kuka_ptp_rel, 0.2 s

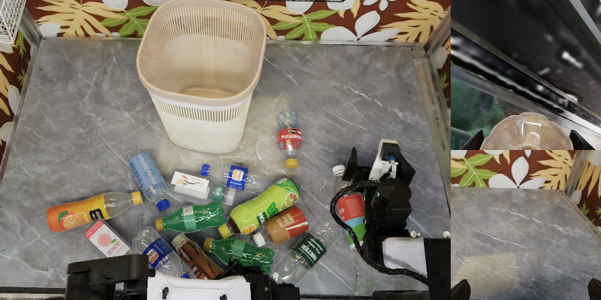R joints 2 86 10 60 12 -1, 349 -325 95, 94 -18 -27, -17 -98 9, 95. L joints -87 109 68 -62 -16 50, 69 33 23, 26 25 -93, -67 74 1, 72. Camera -20 20 912, 42 0 -91, 2 -100 1

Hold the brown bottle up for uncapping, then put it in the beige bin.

L: GRIP(71.3)
